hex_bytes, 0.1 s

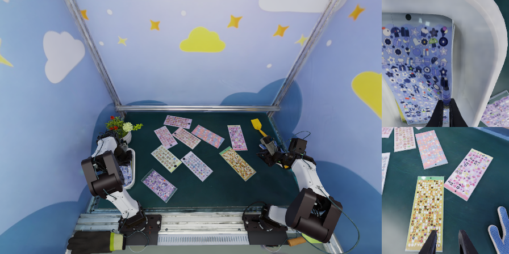R 385 743 429, -44 66 61, 81 1 58, 28. L -357 837 406, 8 100 0, 97 -8 24, 9. Camera 893, 1 77 64, 100 -1 0

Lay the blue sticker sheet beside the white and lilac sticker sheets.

800800800800800800B3D800800800800800800FB2
